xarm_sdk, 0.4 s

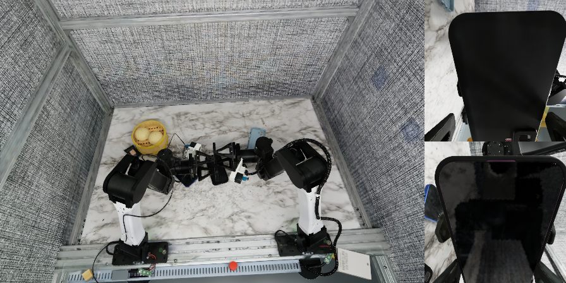R 320 -3 135, 0 100 -1, 9 1 100, 74. L 288 22 134, 2 -100 -1, 7 -1 100, 94. Camera -117 21 921, 55 -1 -83, -5 -100 -3
right.set_servo_cartesian([320.1, -2.7, 135.1, 90.6, -5.1, 179.8])
right.set_gripper_position(663)
left.set_servo_cartesian([288.3, 22.3, 134.4, 90.6, 3.9, 1.4])
left.set_gripper_position(843)

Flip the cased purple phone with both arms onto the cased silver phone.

right.set_gripper_position(544)
left.set_servo_cartesian([291.3, 19.2, 136.4, 90.6, 3.4, 1.8])
left.set_gripper_position(849)
